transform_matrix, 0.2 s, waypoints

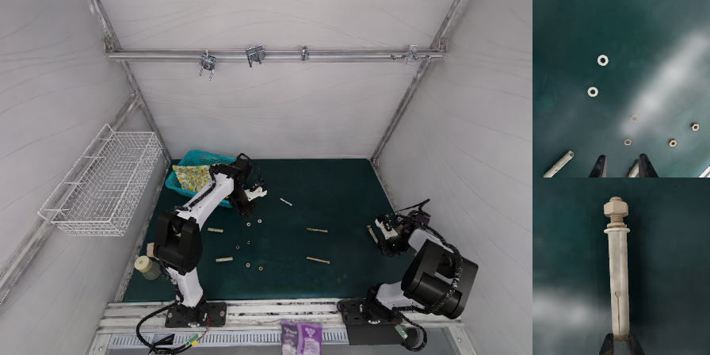R 230 -412 26, 35 7 -94, 16 -99 -2, 10. L 316 128 147, 1 -23 -97, -78 -61 14, 23. Camera -126 68 882, 65 -2 -76, -2 -100 1
right matrix: 0.925 0.159 0.345 0.230 0.143 -0.987 0.071 -0.412 0.352 -0.017 -0.936 0.026; gripper: 0.010
left matrix: 0.621 -0.784 0.010 0.316 -0.761 -0.606 -0.233 0.128 0.189 0.137 -0.972 0.147; gripper: 0.023

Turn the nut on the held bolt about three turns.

right matrix: 0.922 0.176 0.346 0.227 0.162 -0.984 0.068 -0.414 0.352 -0.007 -0.936 0.020; gripper: 0.000
left matrix: 0.700 -0.714 0.018 0.309 -0.695 -0.686 -0.215 0.140 0.165 0.138 -0.977 0.153
